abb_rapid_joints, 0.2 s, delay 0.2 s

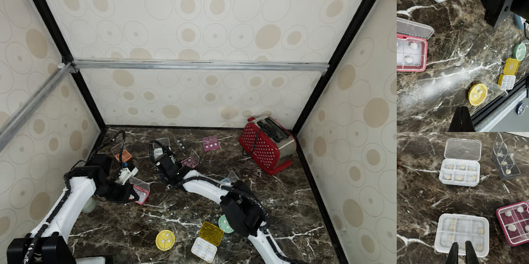R joints 50 133 106 -21 22 24, 413 128 84, 66 26 -70, 35 -94 -1, 11. L joints 4 77 58 -66 33 14, 239 230 148, 11 -54 -83, -23 -83 51, 2. Camera -89 -8 900, 67 0 -74, 2 -100 1
T_ROB_R: MoveAbsJ [50.5,133.0,105.6,-21.4,21.7,23.7], vmax, fine, tool0;
T_ROB_R: g_MoveTo 10.6;
T_ROB_L: MoveAbsJ [3.6,77.2,58.4,-66.0,33.1,14.3], vmax, fine, tool0;
T_ROB_L: g_MoveTo 1.9;

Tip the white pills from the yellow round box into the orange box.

T_ROB_R: MoveAbsJ [44.8,119.7,88.0,-14.0,15.7,14.6], vmax, fine, tool0;
T_ROB_R: g_MoveTo 10.4;
T_ROB_L: MoveAbsJ [-7.7,76.9,54.6,-66.9,25.1,0.1], vmax, fine, tool0;
T_ROB_L: g_MoveTo 1.5;
